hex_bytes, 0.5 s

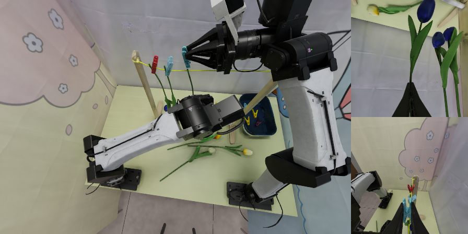R 24 240 262, -99 12 0, 1 3 100, 15. L 47 432 249, -4 58 81, -99 8 -10, 3. Camera 730, -4 93 37, 100 5 0

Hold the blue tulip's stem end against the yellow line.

8077FE7FC7FB805804FFF800800800800800800FFF
